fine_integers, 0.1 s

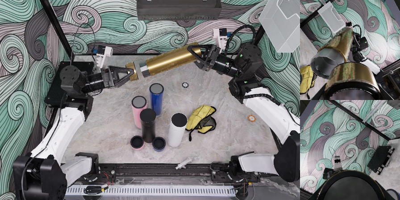R 328 -91 405, 41 90 11, 51 -13 -85, 64. L 245 121 384, 23 -97 10, -57 -5 82, 63. Camera -176 46 858, 55 1 -83, 1 -100 -1
32763,-9067,40457,-15075,-893,-7907,6428,24512,12094,38417,14848,-2729,6776,6289

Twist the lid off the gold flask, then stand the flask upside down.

37873,-7625,38135,-17062,-3473,-8618,4741,24512,12094,38422,14847,-2730,6777,4731
